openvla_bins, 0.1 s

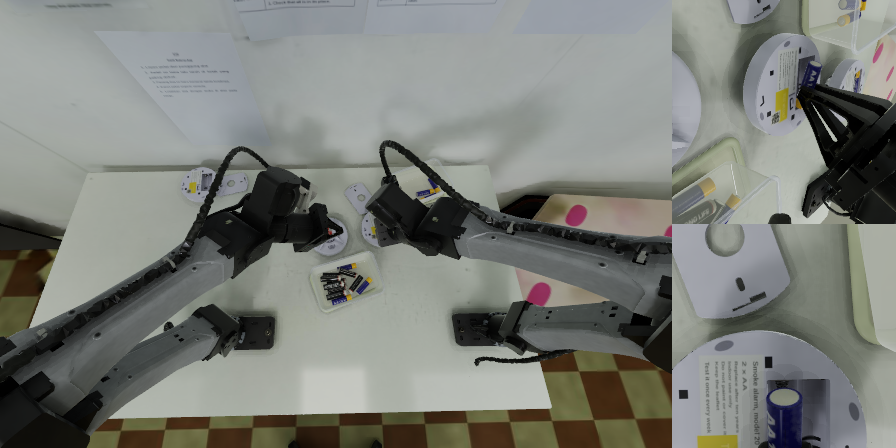R 130 5 609, -9 -5 100, 98 -21 7, 13. L 5 14 530, 75 6 66, 62 -42 -66, 0. Camera 627, 1 -34 -94

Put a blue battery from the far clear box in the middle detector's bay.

128 128 128 127 128 129 71 128 128 128 128 128 128 0
